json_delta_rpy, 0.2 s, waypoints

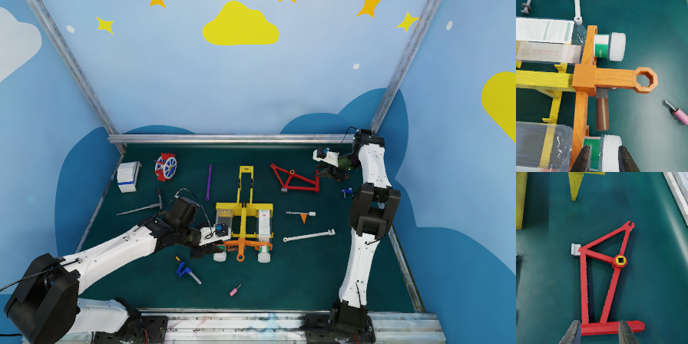R 502 -306 131, 25 68 -69, 97 -17 18, 30. L 215 56 96, 4 -68 -73, -100 -6 -1, 22. Camera -99 -61 871, 63 -1 -78, -1 -100 0

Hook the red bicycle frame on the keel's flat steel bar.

{"right": {"position": {"x": 1.0, "y": 13.1, "z": -26.9}, "rotation": {"roll": -0.6, "pitch": -0.3, "yaw": 3.4}, "grip": 0.32}, "left": {"rotation": {"roll": 0.1, "pitch": 0.1, "yaw": 0.0}, "grip": 0.23}}
